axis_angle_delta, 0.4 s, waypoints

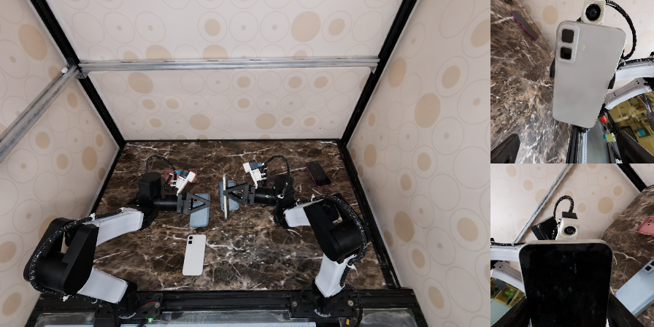R 304 -7 212, 11 99 5, 63 -3 -78, 71. L 274 71 185, 6 -99 -16, -54 -16 83, 94. Camera -133 -62 885, 64 0 -77, -1 -100 0

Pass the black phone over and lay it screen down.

right position: 0.1 0.1 2.3; rotation: 0.49 -0.87 -0.08 6.2; gripper: 5.9
left position: 0.7 -1.1 2.7; rotation: -0.57 -0.71 -0.42 14.4; gripper: 9.5
